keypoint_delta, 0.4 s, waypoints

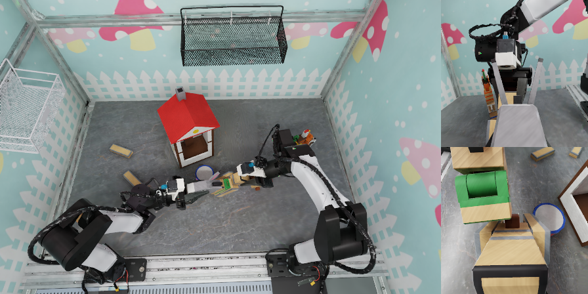R 90 824 362, -78 62 -5, -17 -15 97, 31. L -38 771 310, 97 -17 18, 20 15 -97, 28. Camera 986, 1 86 51, 100 -2 0

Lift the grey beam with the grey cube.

R500505497489488525501498464 L503488509493484530503491475
